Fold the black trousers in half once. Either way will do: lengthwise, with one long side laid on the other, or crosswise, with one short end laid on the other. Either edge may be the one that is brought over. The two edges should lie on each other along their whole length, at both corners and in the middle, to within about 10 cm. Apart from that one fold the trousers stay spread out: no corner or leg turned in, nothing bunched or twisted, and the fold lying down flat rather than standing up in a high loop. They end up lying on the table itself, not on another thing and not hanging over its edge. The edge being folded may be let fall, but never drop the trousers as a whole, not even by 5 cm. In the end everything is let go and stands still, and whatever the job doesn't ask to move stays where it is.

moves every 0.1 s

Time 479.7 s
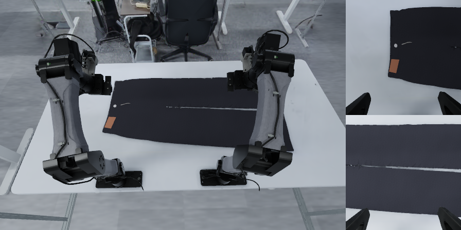C559 R563633367501588547600499500092 L427633363501588547600499500092

R500507512500504502460 L505507512500503502460
R499514524500507504460 L510515524500507504460
R500515524500507504463 L509514525500507504463
R500518530500509504484 L507516531501507506483
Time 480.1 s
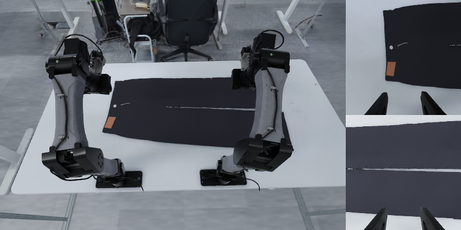C559 R563637372500589546600502496041 L431637368504589545600499493042

R501517533501511504491 L506515535503508507491
R501519539502513505500 L509518539503510509500
R502515530502511504500 L506513531503508507500
R502515530502512504500 L505513532503508507500
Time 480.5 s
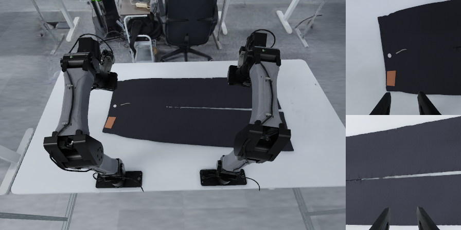C559 R563643381500589545599507486037 L434643377503589545599504485038

R501515532502513505500 L506514534504509508500
R500520539501514506500 L510518540503512509500
R501515530501511504500 L507515531502509508500
R501513531502512504500 L506515532503510508500
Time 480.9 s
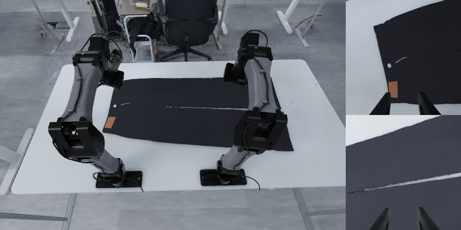C559 R562650389499590543596512476037 L437649386503589545596510475038

R501510533504514504500 L506514533504511509500
R501515539503515506500 L510519539503513510500
R502510532503512504500 L507516530502510508500
R502508534504513504500 L507515532502511508500
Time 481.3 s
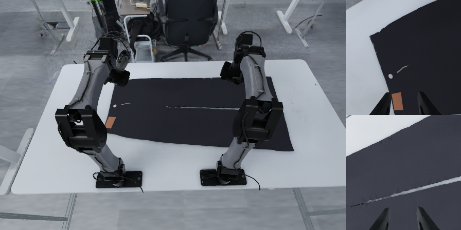C559 R562657397499591541592516465037 L440656395502590544592515465038

R501506536505514505500 L507512534504512509500
R500510542505516506500 L510515541504514510500
R501516544503518507500 L513517545504516511500
R501518543503519507500 L512515546505517511500
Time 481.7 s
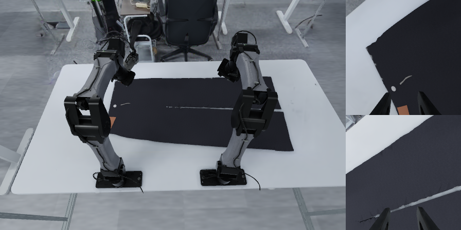C559 R562664408499591541585522452037 L444665404501591542585521453038

R501515541503518506500 L510511544506516511500
R500515540504519507500 L510512543506517511500
R500516540503520508500 L510513543506518512500
R501514535503518507500 L509512539505516510500
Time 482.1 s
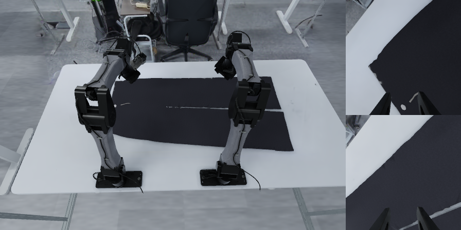C559 R562671418499591541574528439037 L447672415500590544574529440038

R501517536502519507500 L509514539505517511500
R500518536502521508500 L510516540504519512500
R500514531502518507500 L508511534504516511500
R499518530501519508500 L509515534504518512500
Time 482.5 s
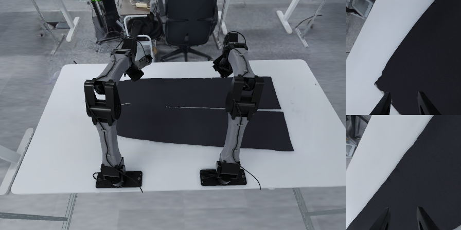C559 R562677428499591541560533427037 L449678425500590544561535429038

R500521531501521509500 L509517534503520513500
R500524534501524510500 L509520539504523514500
R498528532500525511500 L509523539503524515500
R498527528499525512500 L507524533502524515500
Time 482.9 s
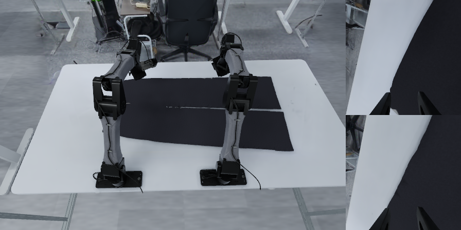C559 R562685437499591541539538416037 L452686434499589545541542419038

R498523524499524511500 L506520529503523514500
R498517516499519509500 L504513522503518512500
R497516509498517509500 L504510519503517511500
R496516505497515508500 L503508518503515510500
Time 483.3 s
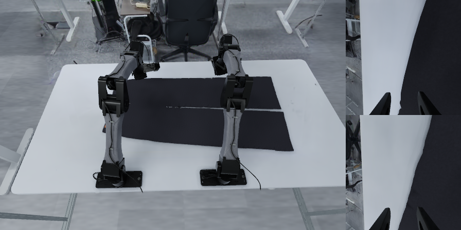C559 R563690443499590543519542412037 L453692440498589546521545414038

R496516506497514508500 L503509517502514509500
R496517504496512507500 L503510514502512508500
R495515501496509505500 L502508511501509507500
R495515498495506504500 L501508509501507505500
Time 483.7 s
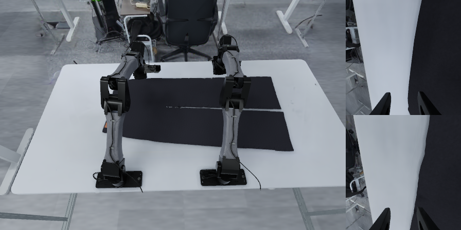C559 R563693446500590544507544410037 L453694442498588547510547412038

R495515497495503503500 L502507510501505504500
R495515498496502502500 L502509510501503503500
R495517498496501502500 L502510511501502502500
R495515497496501502500 L501509508
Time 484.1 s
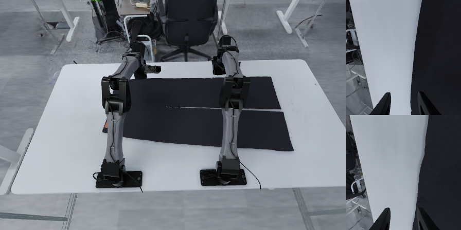C559 R563694447499590544505544410037 L453696444498588547507547412038

R495515497496500502500 L501506507
R495513497496500501500 L501503506
R495511498497500501500 L501502506
R495510498497500501500 L501502506
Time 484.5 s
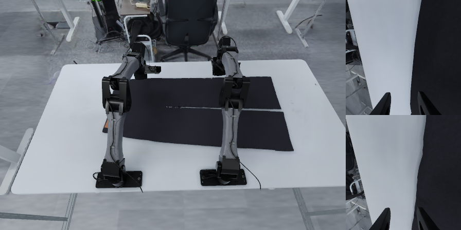C559 R563695447499590543504543410037 L453697444498588547506547412038

R495509498497500501500 L501502506
R496508498497500501500 L501502504
R497505496 L500502502
R499502496
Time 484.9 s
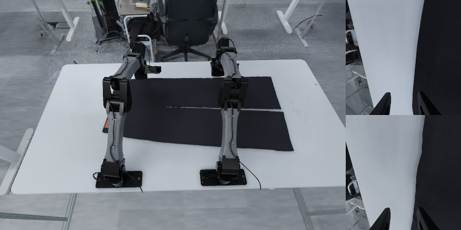C559 R562698447499591541504541409037 L453697445498588548505548412038

R500500497
hold
hold
hold
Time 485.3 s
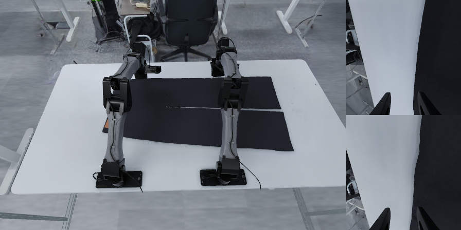C559 R561697446499591540504540409037 L453697445497588548505548412038

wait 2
R500504500 L500504498
R500507499 L500508497
R500511499 L500511497
R500513500 L500514495
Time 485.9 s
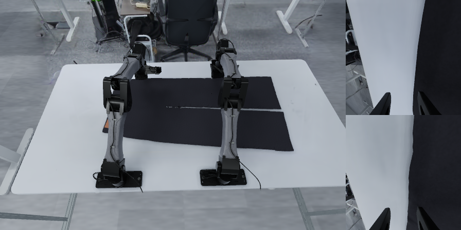C559 R561700445499592538504538408037 L453699446498587549505549413038

R501508505 L500510497
R501507507503500500500 L499511498
R501509508503500500500 L499513498
R501510507 L499514498
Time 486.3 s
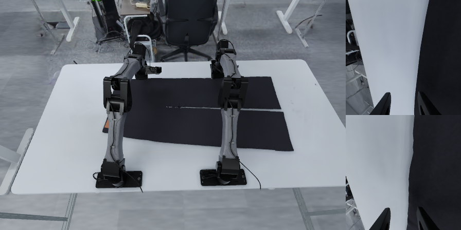C559 R561701446499592539504539408037 L454699447498586550505550414038

R501510506 L499515496
R501509505 L499512495
R501506505 L499508496
R501505505 L498507496
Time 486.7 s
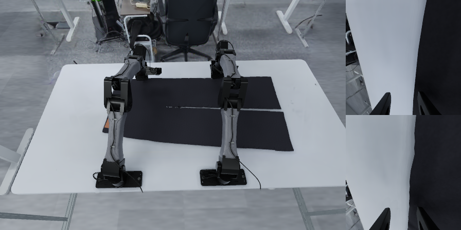C559 R561702446499592539504540408037 L454701447498587550505550413038

R501506504 L499507496
R500505502 L499507496
R500504500 L499506496
R500502499 L499505497
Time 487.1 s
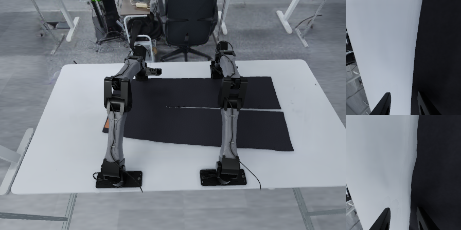C559 R562703447499592540504540409037 L453702446498587549505549413038

L499503498
hold
hold
hold
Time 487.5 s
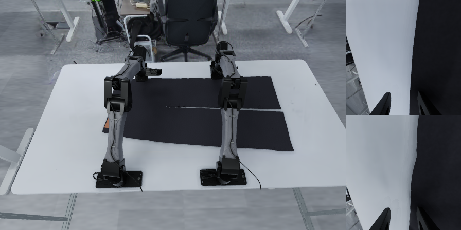C559 R562703447499592540504540409037 L453703446498588548505548413038

hold
hold
R500506500 L500507502
R500512501 L501513504
